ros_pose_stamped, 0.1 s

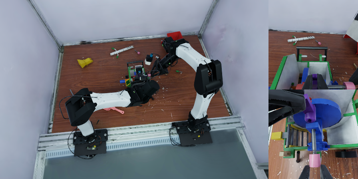R 298 -95 156, -19 67 -72, 97 1 -24, 14. L 280 -8 195, 96 3 -26, 4 -100 3, 6. Camera -199 45 936, 46 -2 -89, -9 -100 -2
right_pose: {position: {x: 0.2984, y: -0.0947, z: 0.1563}, orientation: {x: -0.682, y: -0.627, z: -0.171, w: 0.335}}
right_gripper: {position: 0.0138}
left_pose: {position: {x: 0.2799, y: -0.0082, z: 0.1952}, orientation: {x: 0.794, y: 0.025, z: 0.607, w: 0.001}}
left_gripper: {position: 0.0060}

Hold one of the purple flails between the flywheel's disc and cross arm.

right_pose: {position: {x: 0.2984, y: -0.0948, z: 0.1562}, orientation: {x: -0.682, y: -0.627, z: -0.171, w: 0.335}}
right_gripper: {position: 0.0000}
left_pose: {position: {x: 0.2819, y: -0.0102, z: 0.1823}, orientation: {x: 0.799, y: 0.017, z: 0.601, w: -0.009}}
left_gripper: {position: 0.0000}
